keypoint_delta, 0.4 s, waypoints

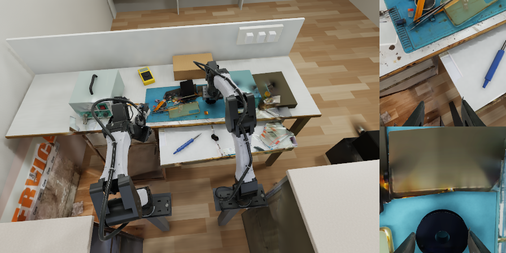R 96 821 719, -3 94 33, 100 1 6, 58. L -215 747 468, 22 82 53, 93 -1 -37, 41. Camera 910, -2 84 55, 100 2 0

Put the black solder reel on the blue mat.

R496508501544501499463500494 L500500500504500499496500502
